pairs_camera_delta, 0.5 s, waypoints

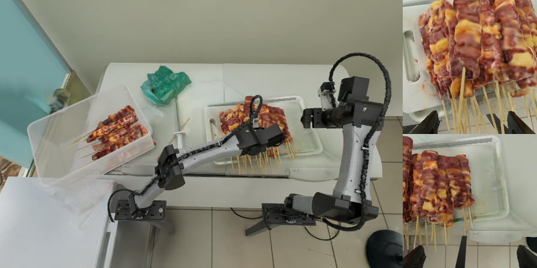R 406 -50 777, 3 1 100, 100 -1 -3, 93. L 194 21 879, 17 -10 98, 98 8 -17, 70. Camera 973, -2 -47 -88

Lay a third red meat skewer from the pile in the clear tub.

R: position x=+0 y=+0 z=+0 | L: position x=+6 y=-52 z=+53 rotation rx=+8.5 ry=-4.0 rz=+2.2 grip=+1
